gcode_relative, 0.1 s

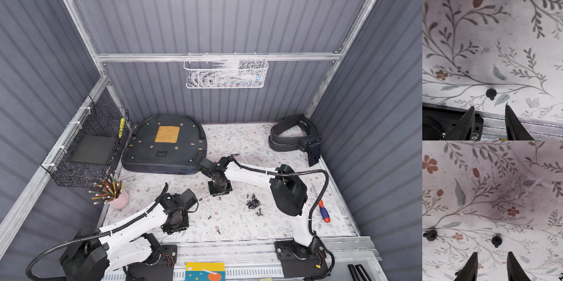R 238 21 40, 2 3 -100, 17 -98 -2, 33. L 93 204 39, -1 2 -100, 17 -99 -2, 33. Camera -126 63 881, 64 -1 -77, -3 -100 -1

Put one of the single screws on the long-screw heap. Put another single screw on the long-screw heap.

T1 G91 G1 X0.0 Y0.0 Z0.0 A-0.1 B0.1 C-0.1 S33.1
T2 G91 G1 X0.3 Y0.5 Z-0.1 A0.2 B0.1 C0.0 S33.4
